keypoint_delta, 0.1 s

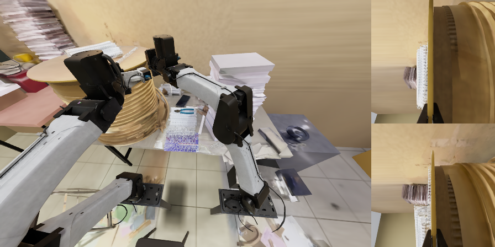R -181 162 571, -60 1 80, -1 100 -1, 5. L -264 159 414, -34 0 94, -2 100 -1, 5. Camera 566, -3 74 67, 100 3 0

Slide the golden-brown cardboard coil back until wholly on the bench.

R523491515508499505507488506 L520492508521485507521496505
